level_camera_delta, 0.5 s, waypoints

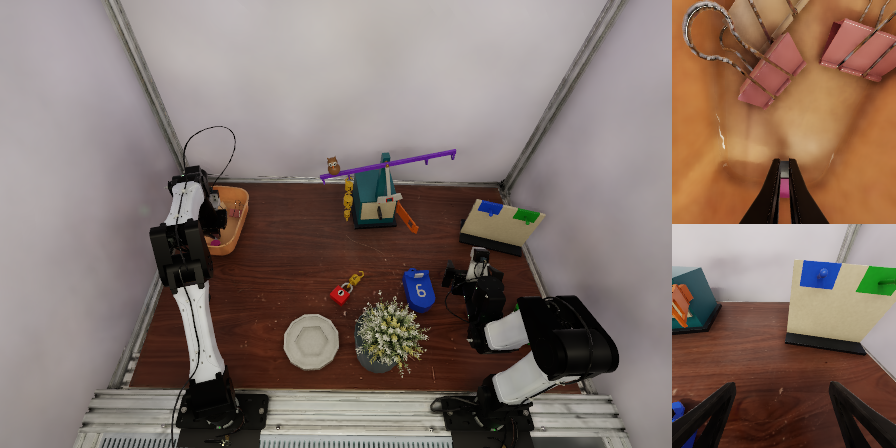R 386 816 501, 16 29 94, 99 -7 -14, 92. L -356 861 630, 0 100 9, 100 -1 7, 9. Camera 894, 2 79 62, 100 -2 0

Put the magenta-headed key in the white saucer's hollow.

R500500500 L499483501502500501491
